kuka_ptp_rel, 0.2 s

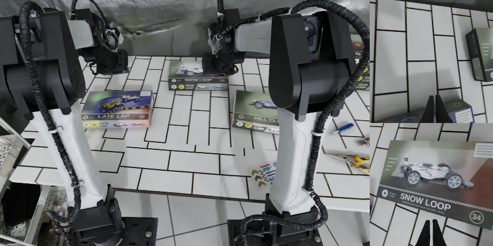R joints 12 117 88 -28 -12 7, 497 -52 90, 49 32 -81, 21 -95 -25, 4. L joints 13 116 90 -33 21 9, 501 239 99, 55 -25 -80, -11 -97 23, 4. Camera -107 3 549, 63 3 -77, 3 -100 -2

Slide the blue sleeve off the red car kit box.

R: PTP_REL {A1 3.67, A2 -1.83, A3 -2.28, A4 0.30, A5 2.02, A6 2.89}
R: GRIP(3.6)
L: PTP_REL {A1 3.92, A2 -1.10, A3 -1.00, A4 -2.21, A5 1.78, A6 3.67}
L: GRIP(3.4)
